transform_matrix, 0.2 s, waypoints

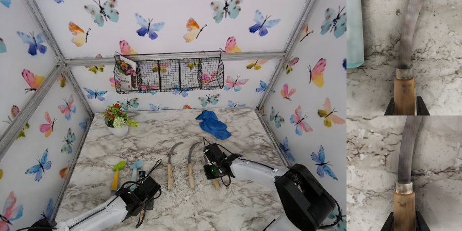R 304 -151 19, 33 7 -94, 19 -98 0, 23. L 191 177 28, 36 1 -93, -2 -100 -2, 22. Camera -51 46 831, 68 -2 -73, -5 -100 -1
right matrix: 0.925 0.192 0.329 0.304 0.180 -0.981 0.068 -0.151 0.336 -0.004 -0.942 0.019; gripper: 0.023
left matrix: 0.932 -0.023 0.362 0.191 -0.029 -1.000 0.012 0.177 0.361 -0.022 -0.932 0.028; gripper: 0.022

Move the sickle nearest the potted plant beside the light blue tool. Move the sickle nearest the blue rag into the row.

right matrix: 0.929 0.075 0.362 0.313 0.069 -0.997 0.029 -0.155 0.363 -0.002 -0.932 0.045; gripper: 0.019
left matrix: 0.924 -0.051 0.380 0.222 -0.048 -0.999 -0.017 0.169 0.380 -0.002 -0.925 0.047; gripper: 0.019
